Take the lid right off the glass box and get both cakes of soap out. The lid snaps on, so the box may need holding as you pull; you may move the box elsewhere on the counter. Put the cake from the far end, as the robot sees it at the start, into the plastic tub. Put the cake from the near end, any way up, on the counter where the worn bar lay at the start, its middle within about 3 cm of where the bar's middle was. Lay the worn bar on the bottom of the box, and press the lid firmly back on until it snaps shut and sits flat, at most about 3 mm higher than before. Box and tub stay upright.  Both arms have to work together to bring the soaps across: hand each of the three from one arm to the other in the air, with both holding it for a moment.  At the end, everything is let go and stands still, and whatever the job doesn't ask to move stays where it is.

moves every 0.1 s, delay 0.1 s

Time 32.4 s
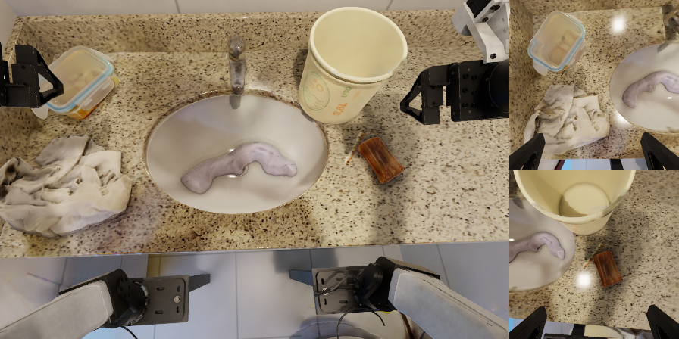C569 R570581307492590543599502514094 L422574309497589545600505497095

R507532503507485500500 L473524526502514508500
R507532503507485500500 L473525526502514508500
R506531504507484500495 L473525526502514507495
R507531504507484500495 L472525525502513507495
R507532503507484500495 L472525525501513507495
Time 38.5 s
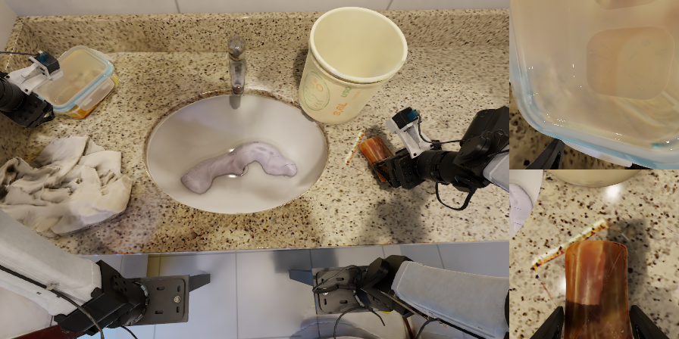C569 R580634308477586545589500546062 L378630337483593533578533448055

R513477501499503500490 L502507496498499500490
R527477507499506499490 L502507496498499500490
R538481513501507499490 L502507496498499500490
R543489515501508499490 L502507496
R540495512501507500490 L502507496
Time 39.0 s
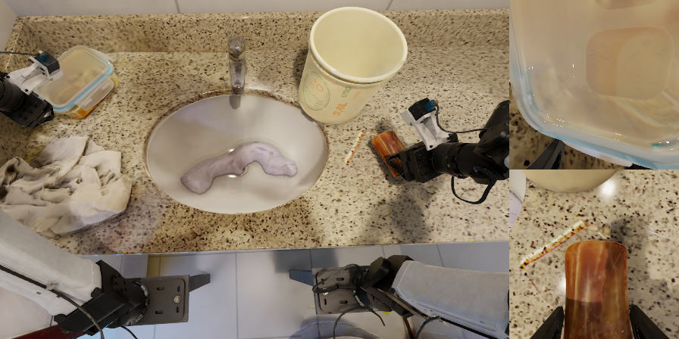C569 R589630310480587544592502538062 L378630337483593533578534448055

R528494509501504500490 L502507496
R523492509502503499490 L502506496
R520491509503502499490 L502506495
R520494509503502499490 L502506495
R521495509502502499490 L502507495
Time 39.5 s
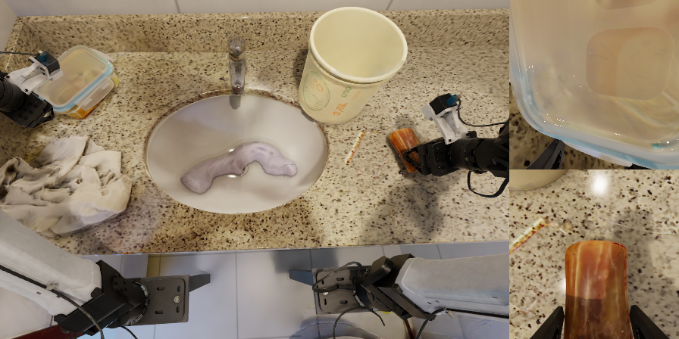C569 R598631312483588544595503532062 L378630337483593534578534448055

R516494508503501499490 L502507495
R514496508503501498490 L502507495
R512498507503500498490 L502507495
R512500508504500498490 L502507495
R511501507504500498490 L502506495
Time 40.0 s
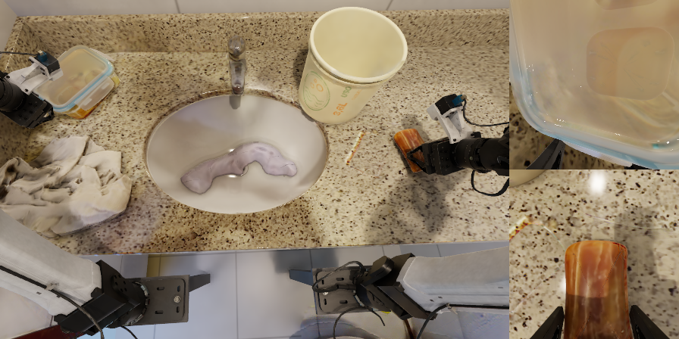C569 R600634313483588544595504530062 L378630337483593534578534448055

R511500507504500498490 L502506495
R508502506503500498490 L502506495
R506504505503500498490 L502507495
R505503503 L502506495
R504503501 L502506495
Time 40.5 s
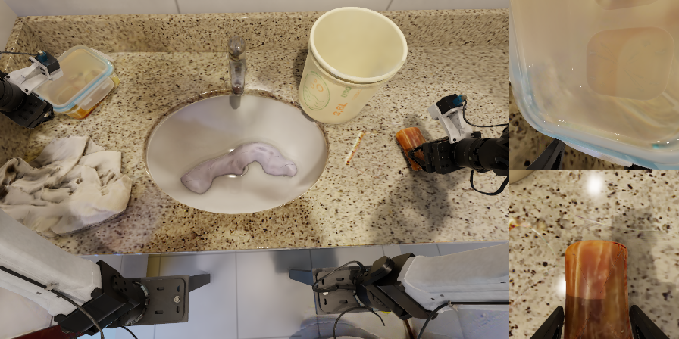C569 R602634315485587546596501530062 L378630337483593534578534448055

R503503500 L502507495
R502502500 L502506495
R502502499 L503506495
R502502499 L502506495
R502502499 L502506495
R501502499 L502506495
R501502499 L503507495
R500502499 L503506495
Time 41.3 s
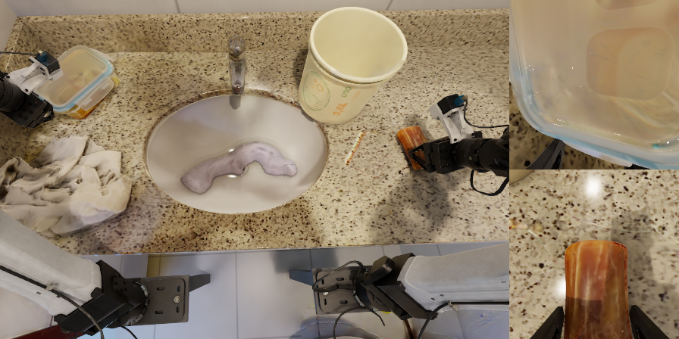C569 R603634315485587547596500529062 L378630337483592534578534448055

R500502499 L502506495
R500502499499499500515 L507506493498494499490
R500502499499499500515 L511506491498490499490
R500487497499499500519 L514505489498486499490
R501468496500500500508 L517505489496485500490
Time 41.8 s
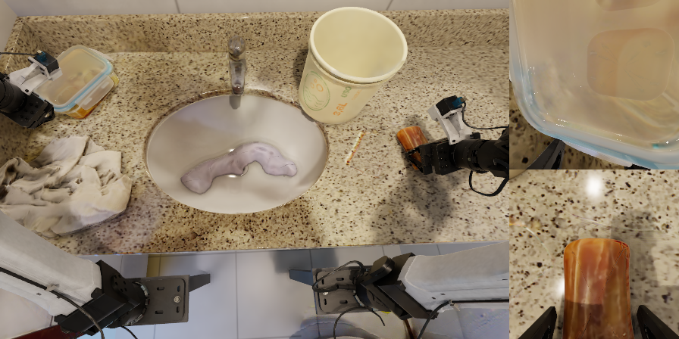C569 R603636315484587546595501530079 L379630336481592534582534454055

R502461497 L517505490496488499490
R495451499503499500496 L518504490496488499490
R485448500504498501500 L519504489496488499490
R481456499503498502500 L518504489496489499490
R470464501504497505492 L519504489496488499490
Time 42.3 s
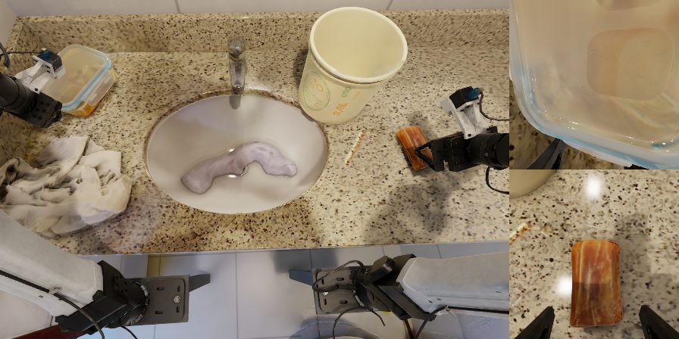C569 R603624313485587547595500530080 L383630335476592531588535466055

R459472505505495507492 L521504488496487499490
R450475507506495509488 L523504488496485499490
R445478505507495510492 L524504487496484498490
R446480504507497510489 L524504487496484498490
R447480504507497510493 L524504486495483498490
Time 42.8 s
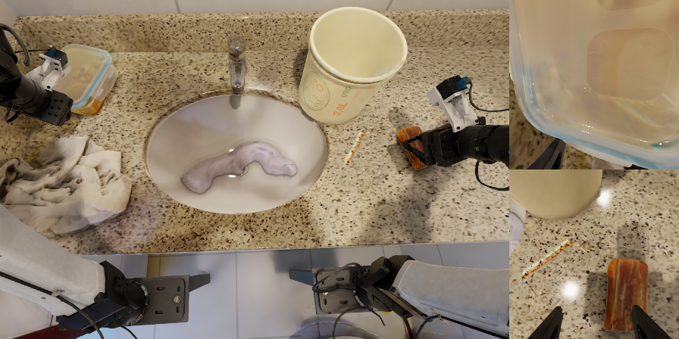C569 R587619314476584549593504538062 L388630335471592527592535481055

R449479505508497510488 L525504486495483498490
R451479506509498509492 L525504485495483498490
R451480506509498509491 L525504485495483498490
R451481506510498509495 L525504484494482497490
R452481506510498508494 L521504484494486497490
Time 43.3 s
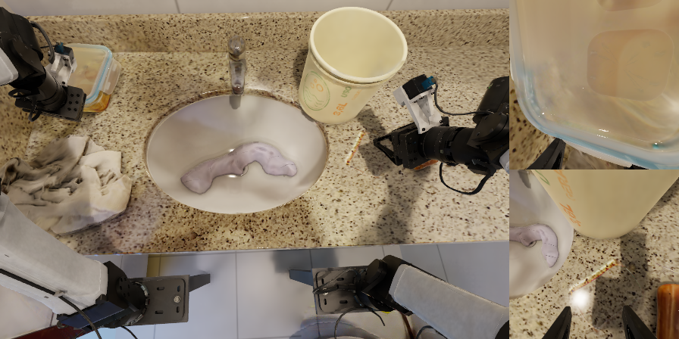C569 R568617314466579552589509544046 L395630335466591522594535499054

R452482506510498508500 L516504484494489497490
R453482507510498508494 L511503486494493497490
R454483507510499507500 L509503486494495497490
R455484508510500507495 L508503486494497497490
R456484509511501506500 L507503487494497497490
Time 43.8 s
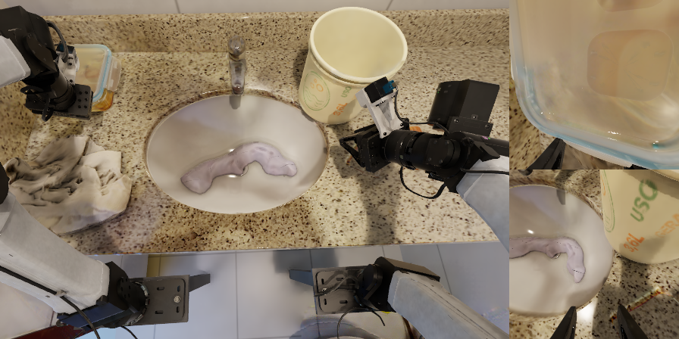C569 R548616313457572554585512552038 L397630335464591520593535507054

R458484511511502505495 L507503487494498497516
R459483512511502505500 L507502487494498497516
R459482514511502505494 L506501489495499494522
R459481515512503505500 L503497499500500492512
R459482516512503505495 L500495505503501486506
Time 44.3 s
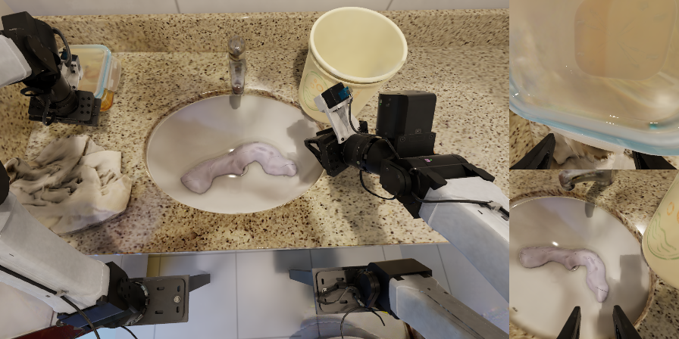C569 R529616313451567556581511558030 L400632329470595510595530506080

R459483516512503505500 L498493509506501480500
R459484517511503505495 L497493508506501477500
R458482517512503505500 L500494507506502475500
R457481518512503506495 L504495507505504482500
R456478518512502507500 L506496507504505489500
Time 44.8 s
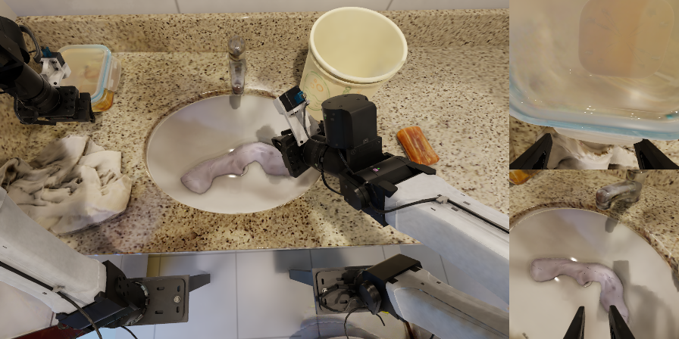C569 R512619314448563558578507562022 L399631330494599512599504512080

R455475519513502508495 L505495507504505495500
R453470521514502508500 L501494508504504498500
R450466522515501509495 L498494510505504500500
R449465522514501510500 L497494510505504501500
R449467520514501511495 L497495509504503501500
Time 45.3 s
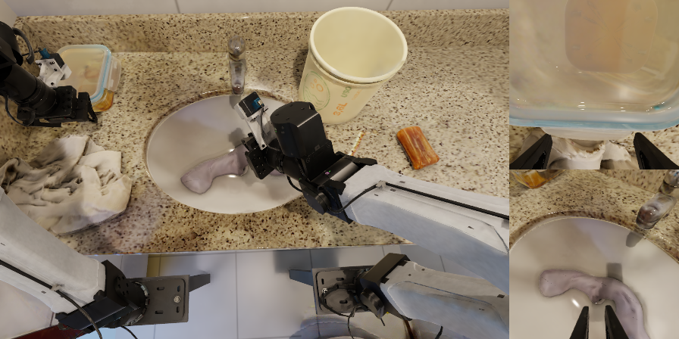C569 R495620316444559559574504567015 L401631329500599513600499510080

R449468519513500511500 L497496508504502501500
R448469517512500511500 L497497506503501501500
R447468516512499512500 L498499503
R446468515512499512500
R446469514512499512500
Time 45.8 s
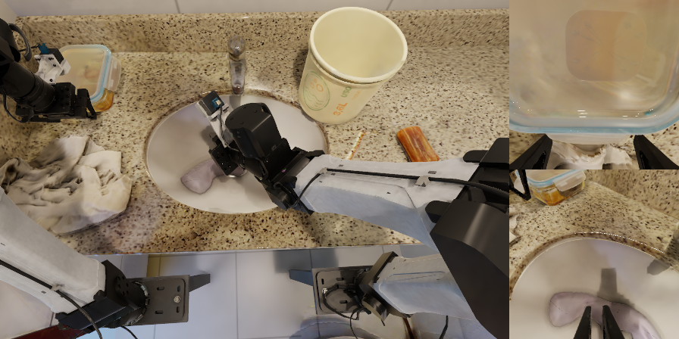C569 R477620318439552560570501571012 L400630332500599516600499507080

R446470514511498512494
R446471514511498513494
R447472514510497513493
R447474513510497513500
R446475513510496514500
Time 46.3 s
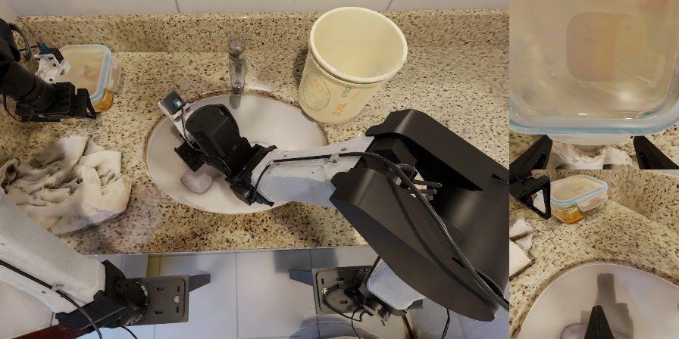C569 R459621321433545559566500575000 L400630332500599516600499507080

R446475513510496514500
R447477514510495514500
R448477514510495514500
R460475510509496512500
R466476507508496511500
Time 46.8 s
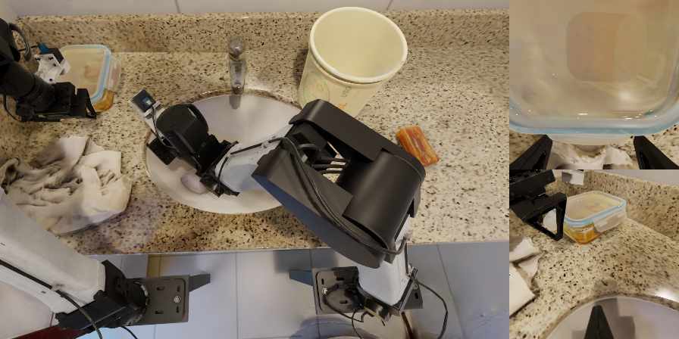C569 R443624327427535559563500578000 L400630332500599516600499507080

R468475505507495511500
R467476506507495511500
R468478505507495510500
R475478502506496508500
R477477501506497508500
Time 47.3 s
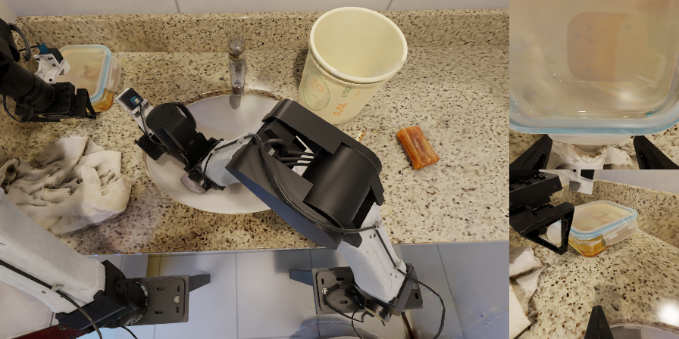C569 R436625329424530557560500580000 L400630332500599516600499507080

R478476501505497508500
R477477501505497509500
R480478500505497508500
R481478500505497508500
R481478500505497508500
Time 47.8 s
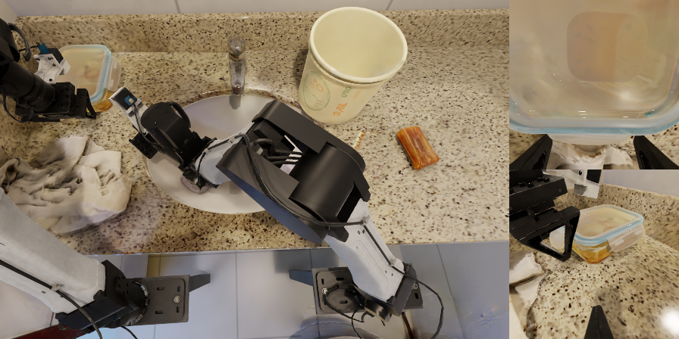C569 R433626330422528556558499581000 L400630332500599516600499507080

R479477501505497508500
R479478501505497508500
R482478499504497507500
R485477498504498507500
R487477497504498507500
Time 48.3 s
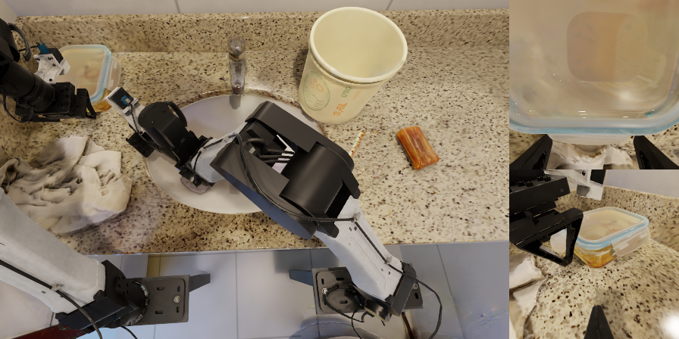C569 R430626331421526555557499582000 L400630332500599516600499507080

R487477498504498506500
R487477498504498506500
R488477498504498506500
R490480498503499506500
R494487498502499504500
R497492500
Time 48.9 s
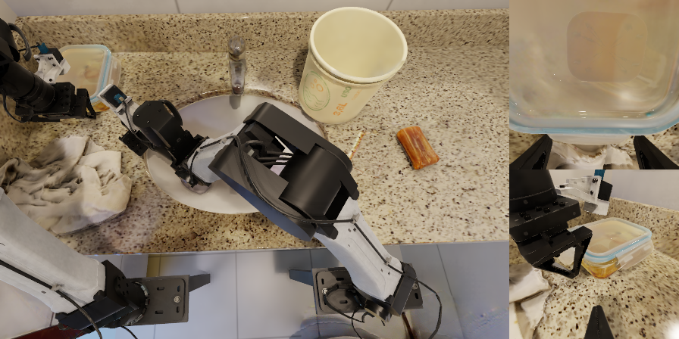C569 R427621330419521555556499583000 L400630332500599516600499507080

R499496501
R500497501
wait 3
L499500503500501500500
L497500505
L496500508500502500500
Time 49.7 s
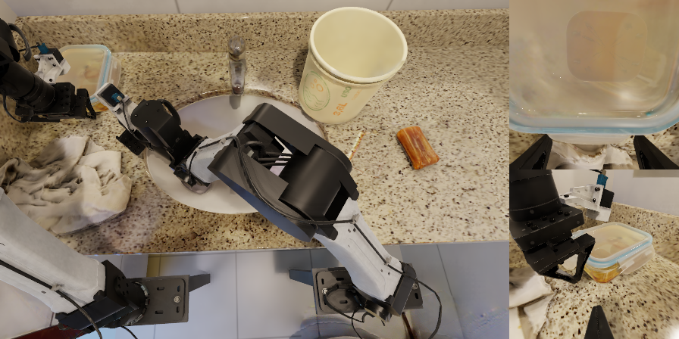C569 R426620330419520555556499583000 L400630331500599516600499507080

L495500509
L495502511
L495504510499503500500
L496504509
L497503507
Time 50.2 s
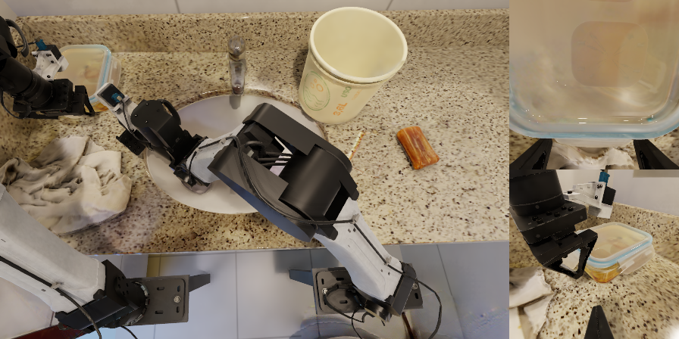C569 R426620330419520555556499583000 L399630334500599516600499506080

L498503504
L498503504
L499502504500501500464
L499502503501501500464
L499502502500501500481
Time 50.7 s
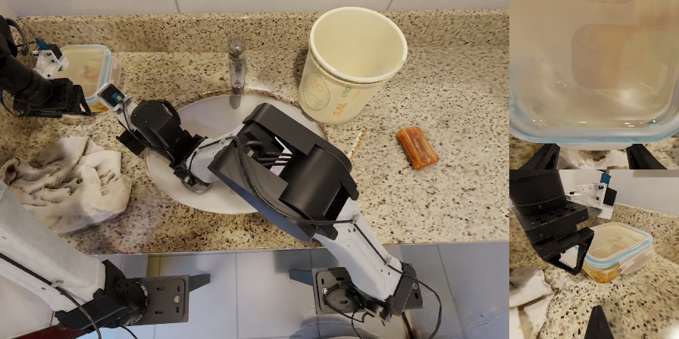C569 R426620330419520555556499583000 L399630334500599515600499506056

L499502502500501500489
L499502502500501500489
L499502502500501500489
L499502502
L499502502
L500502502
L500502502
L500502502
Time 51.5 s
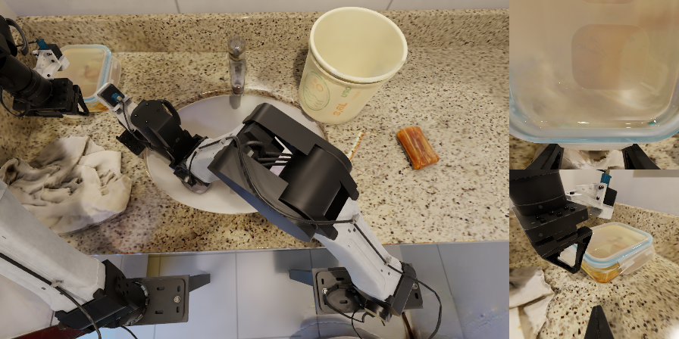C569 R426620330419520555556499583000 L399630334500599515600499505056

L500501502
L500502501
L500502501
hold
hold
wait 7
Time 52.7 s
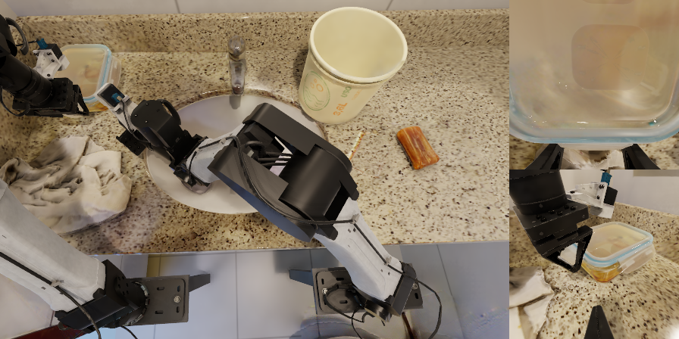C569 R427620330419520555556500583000 L399630334500599515600499505056

hold
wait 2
R489505508
R478510517500502500500
R472514521
R474529520498502498500
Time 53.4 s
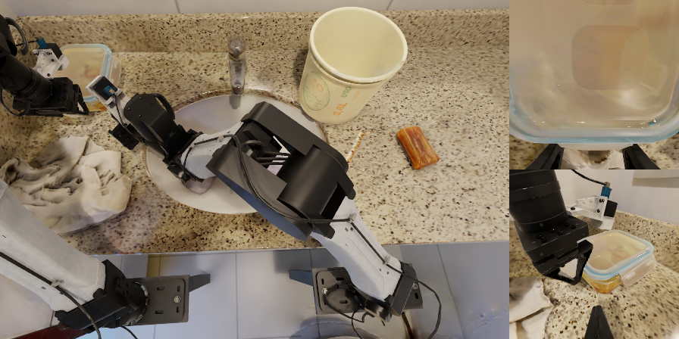C569 R420614335418514555556500583000 L399630334500599516600499505056

R482542513496502495500
R486543511496502494500
R488536511497502495500
R488529512498502496500
R488525512498502497500
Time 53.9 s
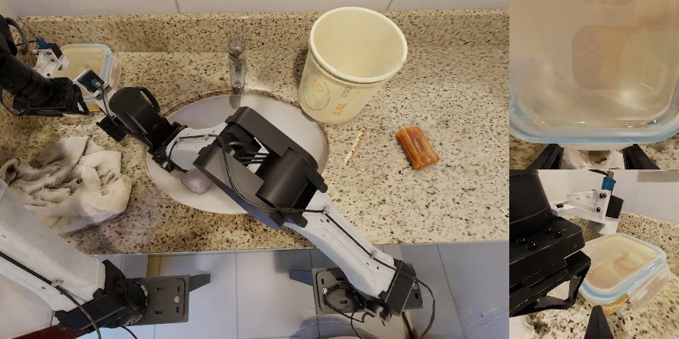C569 R414620340418516555556500583000 L399630334500599516600499505056

R489525513498502496500
R494527509497502496500 L500495499
R498529506497501495500 L500489500
R501530502497501495500 L500485500
R501529502497501496500 L500485500
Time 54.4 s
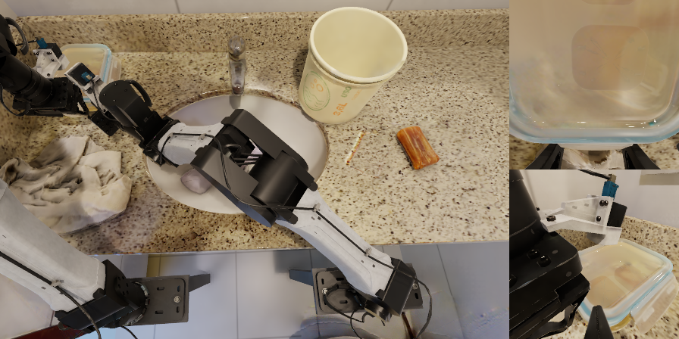C569 R411620342418516556556500583000 L399630334500599515600499505056

R500527501498501497500 L500482500
R500526502498501497500 L500480500
R501524501498501497500 L500477500
R502524500498501496500 L501474500
R503524500497501495500 L501471500
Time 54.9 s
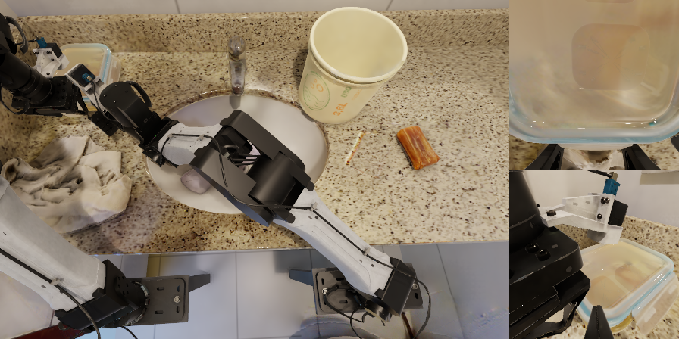C569 R410620342418514556556500583000 L398630335500599514600499505056

R503523500497501495500 L501470501
R504523500497501494500 L501470501503500501490
R504523499496501494500 L502470501503500501490
R504522499496501494500 L502471501504500501490
R504522499496501494500 L501470501504500501490
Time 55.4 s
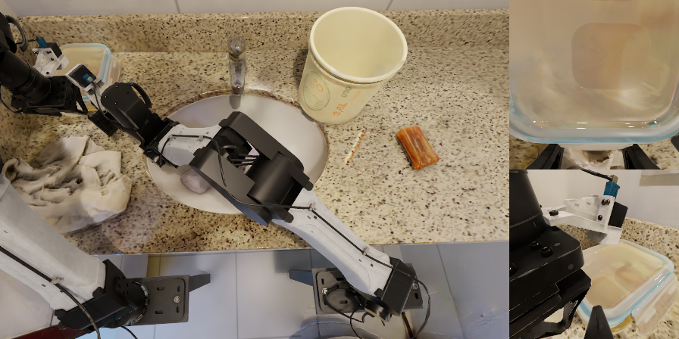C569 R409620342418513556556500583000 L398630335500599513600499505056

R504522499496501494500 L501470501504500501490
R504522499496501494500 L501471501503500501490
R504522499496501494500 L501473501504500500490
R504524499496501493500 L502476501504500500490
R505527498495501492500 L503480501504500500490
R505529498495501492500 L503481502504500500490
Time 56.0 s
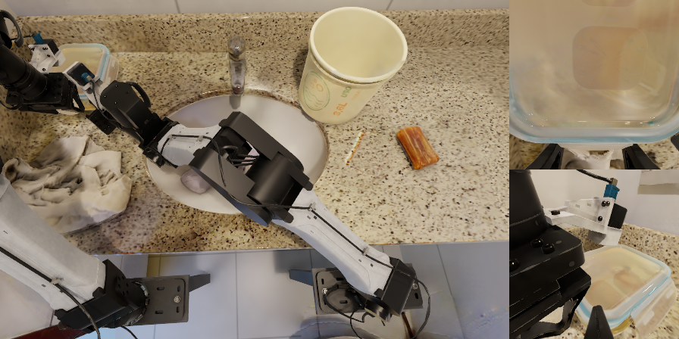C569 R409617343418509556556500583000 L397627335499599513600500505056

R505532498494501491500 L503485501503500499490
R505536498493501490500 L503489501
R506541498492501488500 L503494500
R507544497492501487500 L504498500
R507546497491501486500 L504500500
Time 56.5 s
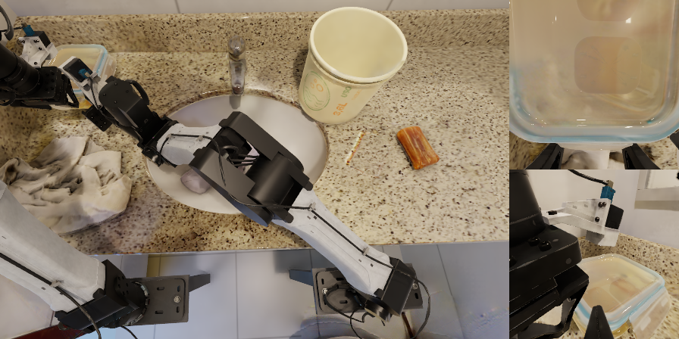C569 R409613343418504556557501583000 L397623335498599515600501506056

R507547497491501486500 L504500501
R507547497491501486500 L504501501
R514535492491501486500 L504501501
R522524487491501486500 L504500501
R527515483491501486500 L503500501
R521515487492501488500 L498500506503501501490
R516517490494500490500 L494502510504500503490
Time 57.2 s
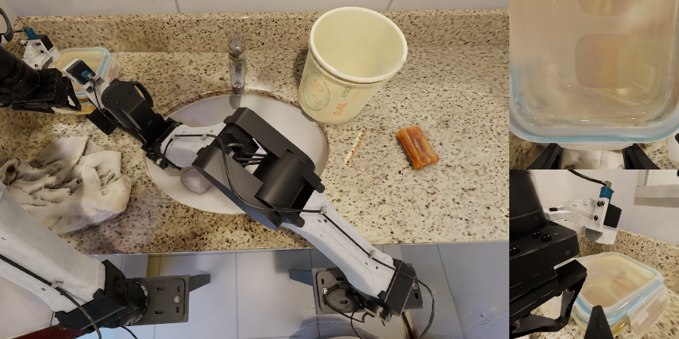C569 R414617339419514556557500582000 L400619333503599515600496505056

R512507491497500495500 L492514507500500503490
R506484495502499503500 L492537499493499503490
R500473498505499507500 L493546494491499502490
R497468501507499509500 L494549491490499501490
R496468501507499510500 L495548491491499501490
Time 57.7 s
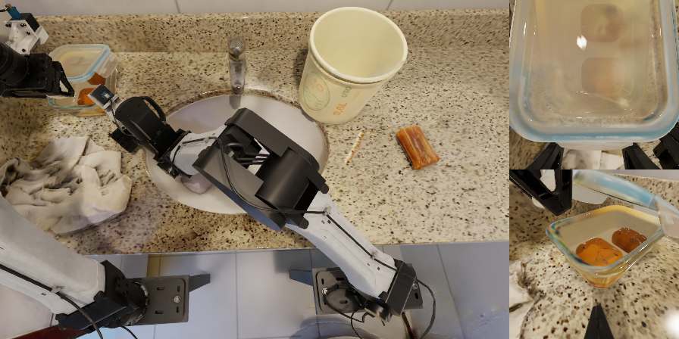C569 R419631336422530555558500582000 L400616336501597523600498505056

R496469501507499510500 L494543493491499501490
R496472501507499510500 L494540492491499501490
R495473501507499510500 L495539491491499501490
R495473501507499510500 L496540489490499501490
R495471501507499510500 L497539488490498500490
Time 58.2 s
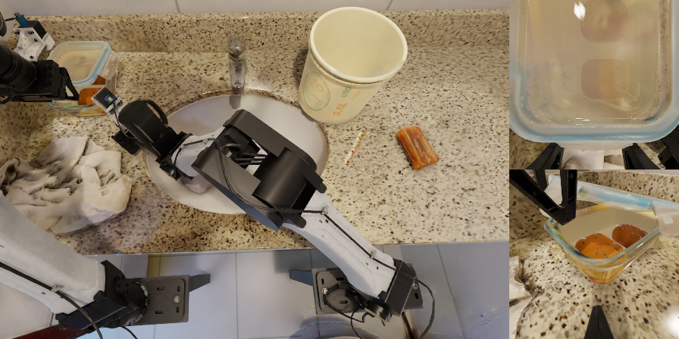C569 R419634336422530555558500582000 L399620337500597524600499504056

R495467502507499510500 L497539487490498500490
R495464502507499510500 L497541487490498500490
R495462502507499510500 L497539487490498500490
R494462502507499510500 L496536488490498500490
R494463502507499510500 L496534488490498500490
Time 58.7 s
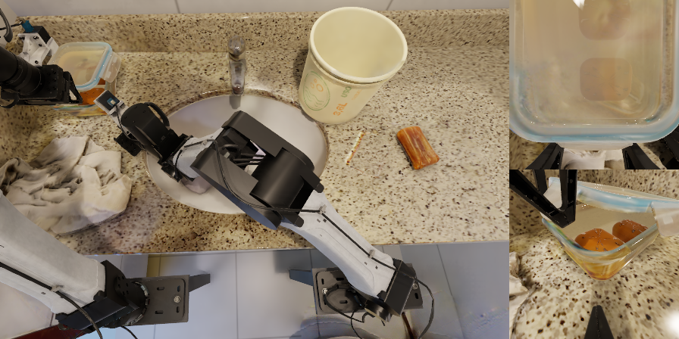C569 R419635336422529555558500582000 L399622337500597524600499504056

R495464502507499509500 L496534488490498500490
R496468501506499508500 L497534488490498500490
R496473501505499506500 L496533488490498500490
R497476501504499505500 L496530488491498500490
R497479501503499504500 L496519492493498501490
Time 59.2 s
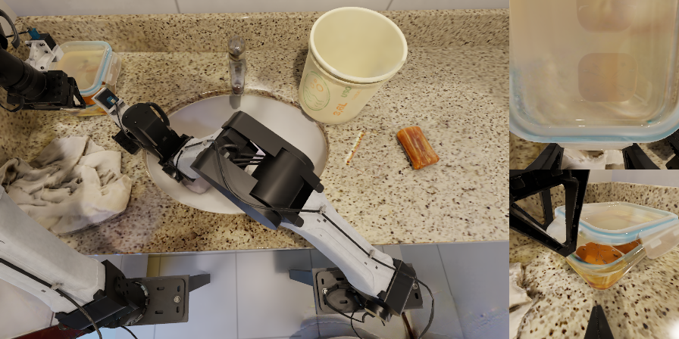C569 R419631336420523556558500582000 L399626336501598521600498504056

R498483501502499503500 L498517493494499501490
R499490500 L499517493494499500490
R499498499 L498517493495499500490
R500504499 L498517493495499500490
R500505499 L498517493495499500490
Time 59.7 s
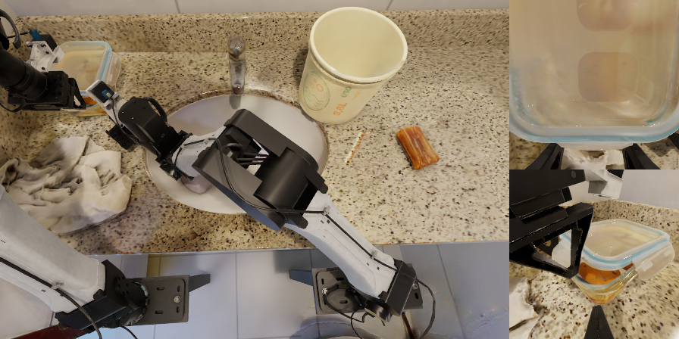C569 R418625337419518556557500582000 L399626336501598521600499504056

R500505499 L499517493495499500490
R500505500 L499517493495499500490
R500505500 L499517493495499500490
R501505500 L498517493495499500490
R501505500 L498517493495499500490
R500505500 L499517493495499500490
R500504500 L499517493495499500490
R501504500 L499517493495499500490
R500504500 L499517493495499500490
R500503500 L499517493495499500490
R500502500 L499517493495499500490
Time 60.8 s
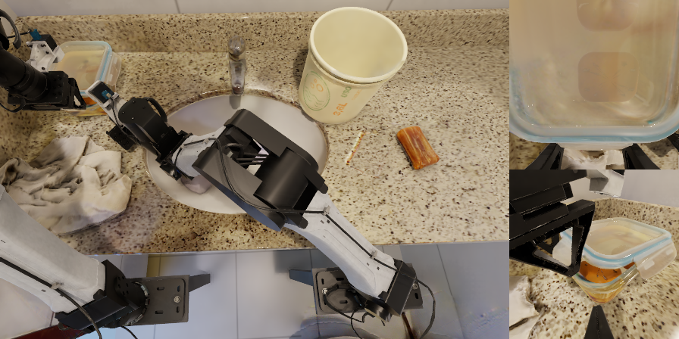C569 R418626336419519556557500582000 L399626336501598521600499504056

R500502500 L498517493495499500490
R508499495 L497503500499499500490
R516495489 L496490508503500500490
R521491486 L496481513506500501490
R523474485502500503500 L496479516512500501490
R524460485504500506500 L496480516517500501490
R529456486505499506514 L498483513520500501490
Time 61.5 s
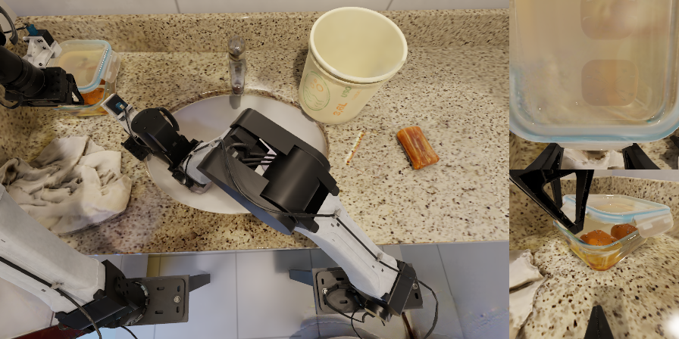C569 R427630330421527555557500582000 L399625339500597525600499504056

R532458489505498505507 L497479512523500501490
R534462496504497503512 L496476515525500501490
R535466501503495501505 L496475517526500502490
R535467503503494499515 L496473517527500502490
R535471502502492497510 L495472518528500502490
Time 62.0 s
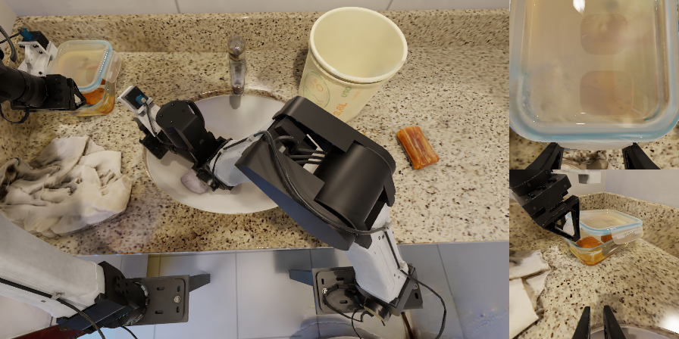C569 R442618329420525554555498583018 L399625339500589545600498503056

R534476499501491495515 L496469518529500502490
R534481497500491494511 L496465518529500502490
R534485496499490493516 L501452516530499502490
R535487496498490492510 L506441513530500502490
R535488496498490492515 L520447512524500502490
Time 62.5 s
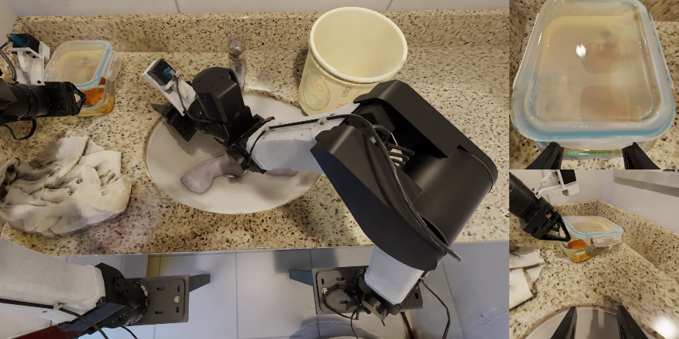C569 R457608332417529548549494587043 L400621341499575566600498504056

R536489495498490492510 L531457513518500502490
R536490493497489492515 L539472512512500501490
R536491492497489492510 L542480511509499501490
R529494491497490493510 L538481510508497501490
R522495491497491494505 L534479509508495502490
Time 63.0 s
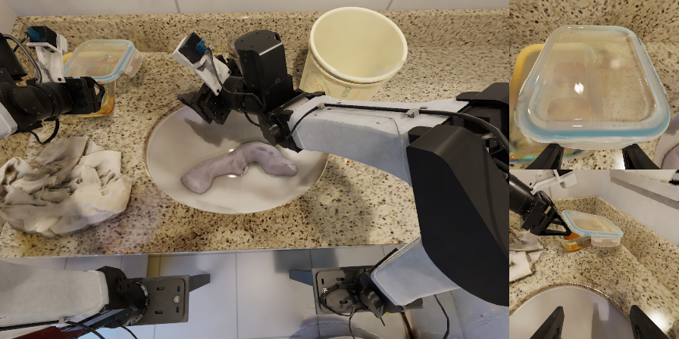C569 R471601335417535543543491590064 L415617342502570571600497500056

R515496491497492495507 L533477510509495503490
R513494493498493496505 L534478510509495502490
R511488495499493498507 L534479510509495502490
R512484497500494498500 L534480510509494501490
R513483499501495499506 L534482510508494501490
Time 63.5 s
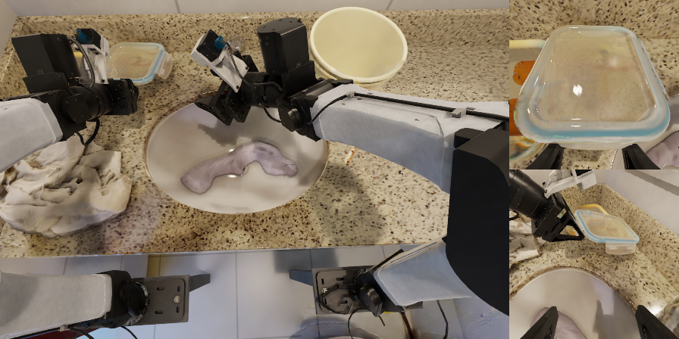C569 R480601333417542536536492593076 L434619343500571571600499500056

R513484498501495499500 L536486509508495500490
R508487496501495499500 L527497508507494500490
R503490496500496500500 L519507508506494500490
R498491496500497501500 L507519509506494500490
R498491497 L500528510505494500490
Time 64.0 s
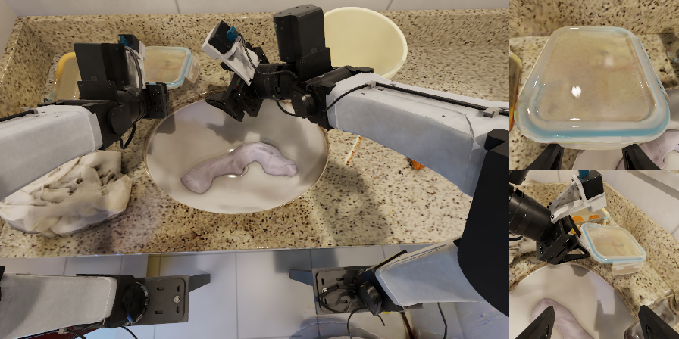C569 R483600334417544533533492594079 L448624342501571570600499500056

R497490498 L496527510505495500490
R497489498 L496520512507496500490
R497490498 L498510512508497500490
R498492499 L498506512508497500490
R500496500 L498501511508497500490
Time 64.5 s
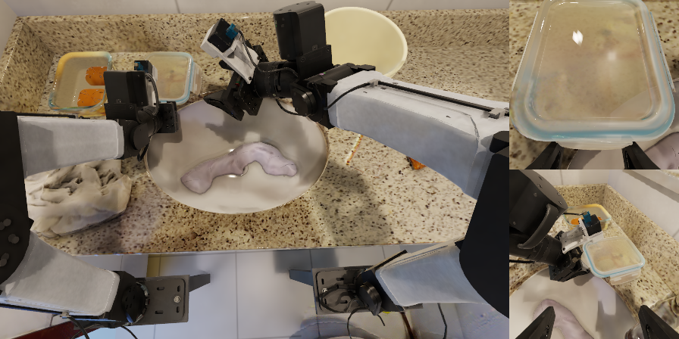C569 R483597333416543533532491594079 L447638342499573569600500502056

L498500511507497500490
L499499509506498499490
L499500507505498499490
L499500504504498499490
L499500503503498499490
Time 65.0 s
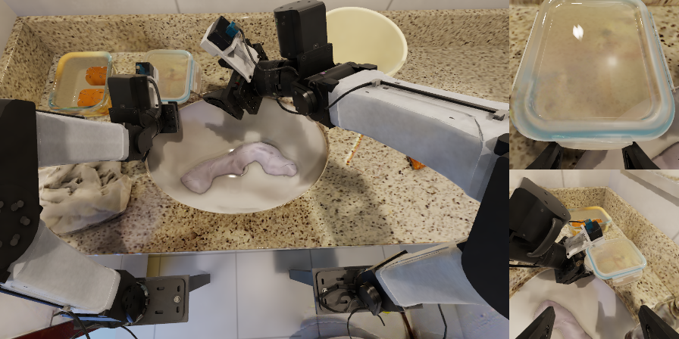C569 R483597333415543532532491594079 L447639344498569572600500503056

L499500502502498499514
L499500501501498500512
L499490494500498500520
L500480486499498500511
L499465486497498500506
